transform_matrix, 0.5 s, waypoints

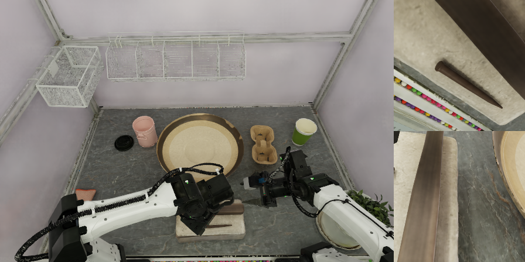R 203 -110 160, 10 84 -54, 98 0 18, 57. L 119 22 155, 7 -19 -98, 75 -64 18, 45. Camera -115 37 877, 63 1 -78, -1 -100 -2
right matrix: -0.150 0.984 0.098 0.203 0.546 0.000 0.837 -0.110 0.824 0.179 -0.538 0.160; gripper: 0.057
left matrix: 0.661 0.747 0.070 0.119 0.744 -0.641 -0.188 0.022 -0.095 0.177 -0.980 0.155; gripper: 0.045

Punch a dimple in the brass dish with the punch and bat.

right matrix: -0.135 0.986 0.100 0.206 0.572 -0.005 0.821 -0.112 0.809 0.169 -0.563 0.150
left gripper: 0.046
